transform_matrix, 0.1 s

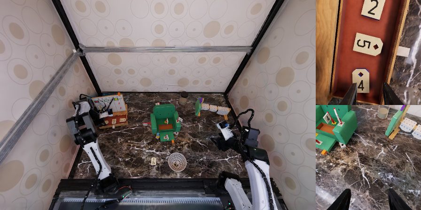R 222 -281 177, 66 34 -67, 47 -88 1, 55. L 408 452 41, 12 -28 -95, -94 -35 -2, 41. Camera -123 63 884, 64 -1 -77, -1 -100 1
right matrix: 0.589 0.466 0.660 0.222 0.317 -0.885 0.341 -0.281 0.743 0.009 -0.669 0.177; gripper: 0.055
left matrix: 0.324 -0.938 0.124 0.408 -0.895 -0.347 -0.281 0.452 0.306 -0.020 -0.952 0.041; gripper: 0.041

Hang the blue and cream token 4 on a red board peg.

right matrix: 0.588 0.466 0.661 0.222 0.317 -0.885 0.341 -0.281 0.744 0.009 -0.668 0.177
left matrix: 0.324 -0.934 0.151 0.420 -0.898 -0.354 -0.262 0.457 0.298 -0.050 -0.953 0.033; gripper: 0.042
